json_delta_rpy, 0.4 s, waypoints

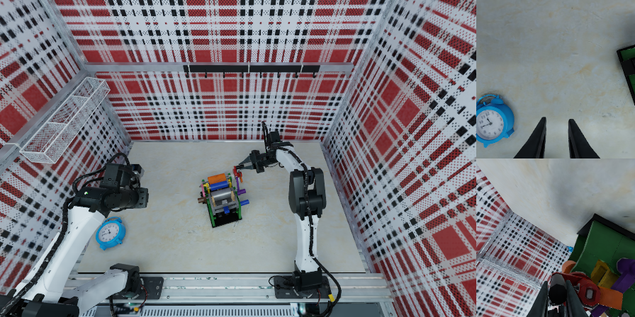R 460 -93 132, 7 86 -51, -82 -24 -52, 16. L 257 280 204, 50 -1 -86, -1 -100 1, 22. Camera -124 -71 879, 65 0 -76, 0 -100 0

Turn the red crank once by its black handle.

{"right": {"position": {"x": -1.8, "y": -0.7, "z": -28.4}, "rotation": {"roll": -0.5, "pitch": 1.1, "yaw": 0.0}, "grip": 0.13}, "left": {"position": {"x": 0.0, "y": -0.2, "z": -0.1}, "rotation": {"roll": 0.0, "pitch": 0.0, "yaw": -0.1}}}
